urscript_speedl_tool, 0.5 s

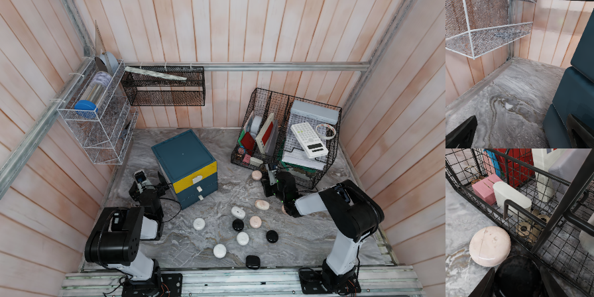R 203 865 519, -26 53 80, 95 0 31, 48. L -312 778 468, -40 15 90, 91 -7 41, 97. Camera 888, 0 78 63, 100 0 0

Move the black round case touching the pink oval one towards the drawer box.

speedl(in_tool([0.050, -0.058, -0.037, -0.13, -0.02, 0.07]), a=5) # right
rq_move(142) # right
speedl(in_tool([0.000, 0.000, 0.000, 0.00, 0.00, 0.00]), a=5) # left
rq_move(0) # left
